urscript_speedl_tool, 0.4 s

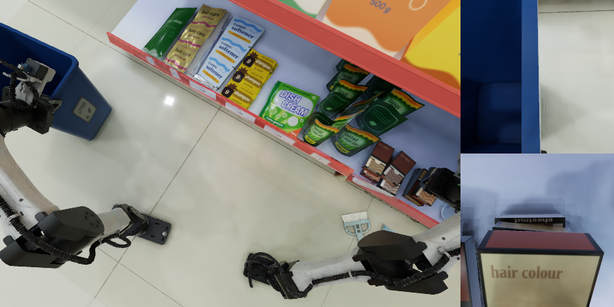R 543 692 69, 11 98 17, 84 0 -55, 45. L -427 583 265, 16 78 60, 88 17 -45, 6. Camera 861, 0 97 23, 100 0 0

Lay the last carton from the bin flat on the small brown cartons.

speedl(in_tool([-0.003, -0.002, -0.002, 0.01, -0.02, 0.01]), a=5) # right
rq_move(74) # right
speedl(in_tool([0.000, 0.005, -0.001, -0.01, 0.00, 0.00]), a=5) # left
rq_move(130) # left
